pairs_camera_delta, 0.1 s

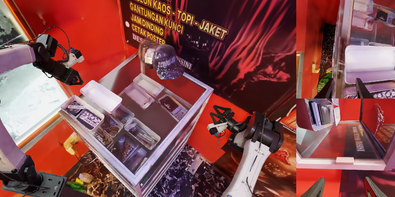R 344 64 933, -63 -61 48, -2 -61 -79, 65. L -314 -78 798, 41 32 85, 80 33 -51, 37. Camera 928, 0 -56 -83

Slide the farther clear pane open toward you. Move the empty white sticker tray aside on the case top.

R: position x=-1 y=-4 z=+5 rotation rx=+0.3 ry=+0.0 rz=+0.2 grip=-1 | L: position x=+0 y=+0 z=+0 rotation rx=+0.1 ry=-0.1 rz=+0.0 grip=-1
